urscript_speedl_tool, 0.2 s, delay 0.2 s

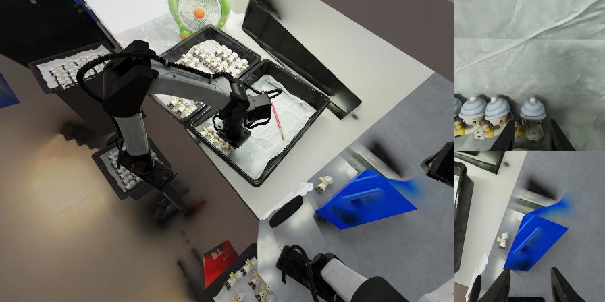R 424 401 154, 24 89 40, 85 1 -53, 43. L 19 661 350, -1 100 0, 74 1 -68, 37. Camera 715, 0 90 43, 100 0 0

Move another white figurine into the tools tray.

speedl(in_tool([0.000, 0.000, 0.000, 0.00, 0.00, 0.00]), a=5) # right
rq_move(141) # right
speedl(in_tool([-0.015, -0.013, 0.044, 0.03, -0.06, 0.02]), a=5) # left
rq_move(155) # left
